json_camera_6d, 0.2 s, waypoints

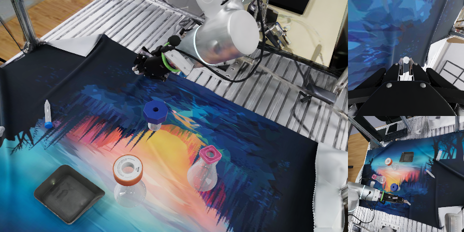R -116 -154 976, -61 6 79, -67 -56 -48, 12. Camera 782, 9 -60 -79
{"arm": {"position": [-0.116, -0.154, 0.976], "rotation": [-0.415, 0.826, -0.383, -0.671, -0.562, -0.484], "gripper": 0.012}}

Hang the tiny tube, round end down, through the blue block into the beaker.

{"arm": {"position": [-0.102, -0.136, 0.933], "rotation": [-0.572, 0.596, -0.564, -0.552, -0.788, -0.274], "gripper": 0.000}}
